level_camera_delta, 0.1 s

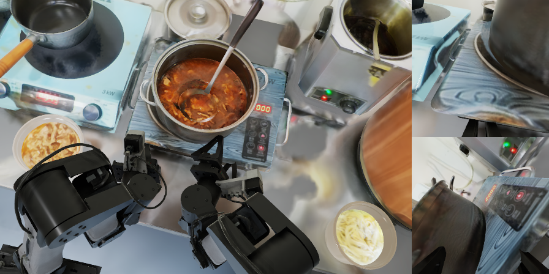R 149 772 295, 41 11 90, 48 82 -32, 83. L -34 823 323, 14 30 94, 98 -14 -11, 10. Camera 872, 12 91 39, 99 -13 0

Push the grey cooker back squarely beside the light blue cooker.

R489482521508494505499 L512474513506500490499
